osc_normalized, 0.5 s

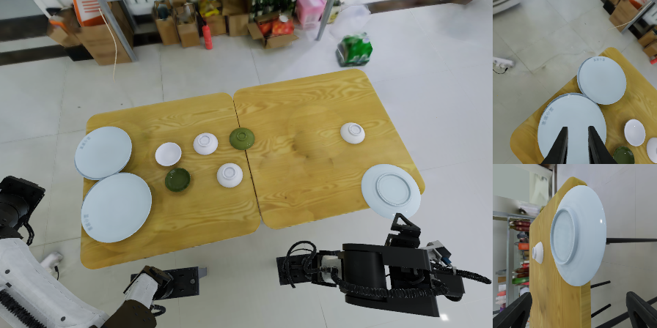R 87 -500 60, 78 -38 -50, -55 -5 -83, 94. L 235 447 295, 54 41 -73, 76 -60 23, 20. Camera 48 -29 802, 37 -4 -93, -11 -99 0

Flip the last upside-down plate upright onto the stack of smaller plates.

[-0.004, 0.000, -0.090, 0.263, -0.278, -0.102, -1.00, 0.000, 0.000, 0.000, 0.000, 0.000, 0.000, 0.57]
